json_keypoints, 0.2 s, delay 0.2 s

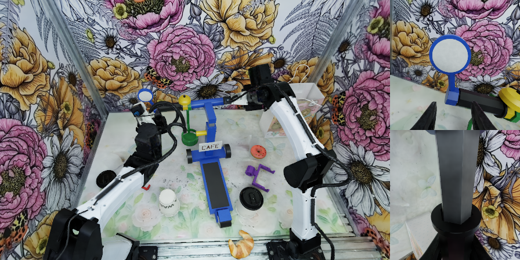R 530 -165 293, 70 7 -71, 70 9 70, 32. L 424 215 322, 99 10 -1, 10 -93 35, 44. Camera -109 72 860, 64 -2 -77, -3 -100 0
{"right": {"points": [445.7, -173.3, 377.9, 511.6, -167.5, 274.5, 548.1, -162.7, 310.8]}, "left": {"points": [305.0, 202.4, 323.3, 427.6, 185.0, 333.3, 421.0, 244.9, 310.9]}}

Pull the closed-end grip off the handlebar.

{"right": {"points": [449.4, -197.5, 376.6, 520.3, -197.3, 277.8, 547.9, -194.0, 305.4]}, "left": {"points": [305.0, 202.4, 323.5, 427.6, 185.2, 333.2, 421.0, 244.8, 310.9]}}
